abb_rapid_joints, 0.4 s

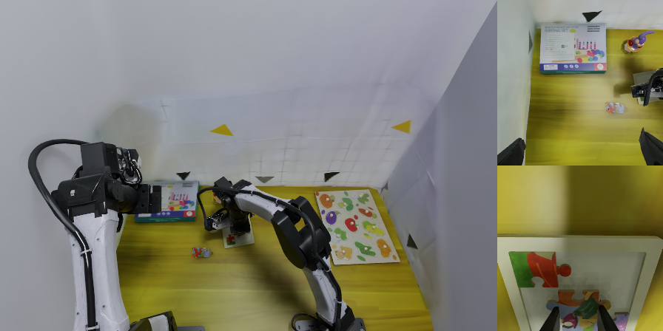R joints 38 126 93 -56 1 -61, 328 25 20, 2 0 -100, 99 16 2, 28. L joints 13 77 99 -84 6 11, 276 273 324, 48 0 -88, 1 -100 0, 92. Camera -77 23 903, 62 -4 -78, -5 -100 2
T_ROB_R: MoveAbsJ [38.2,126.0,93.0,-56.5,1.1,-60.7], vmax, fine, tool0;
T_ROB_R: g_MoveTo 28.1;
T_ROB_L: MoveAbsJ [12.5,77.0,99.0,-84.0,6.4,10.8], vmax, fine, tool0;
T_ROB_L: g_MoveTo 91.8;

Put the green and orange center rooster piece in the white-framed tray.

T_ROB_R: MoveAbsJ [38.2,126.0,92.9,-56.4,1.1,-60.5], vmax, fine, tool0;
T_ROB_R: g_MoveTo 41.3;
